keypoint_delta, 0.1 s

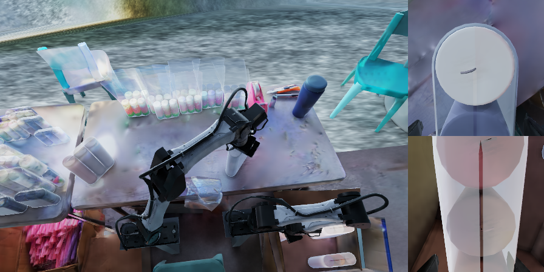R 379 1183 177, 14 99 5, 27 1 -96, 61. L 119 764 424, 15 96 25, 83 1 -56, 91. Camera 941, -2 85 52, 100 3 0

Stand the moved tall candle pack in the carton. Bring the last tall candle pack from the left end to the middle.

R508450500509500505511498496 L498464501509496503501498508
